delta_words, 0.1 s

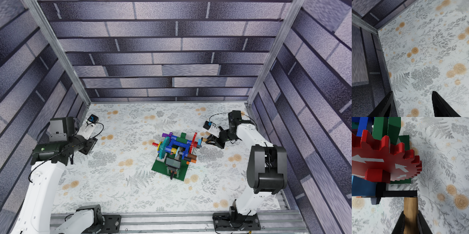R 175 779 470, -63 75 19, 36 6 93, 17. L -377 631 394, -8 74 67, 86 40 -34, 56. Camera 903, 0 78 63, 100 0 0

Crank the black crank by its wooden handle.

R left 2 up 27 near 10 tipright 1 close 17 L right 0 tipaway 0 close 1
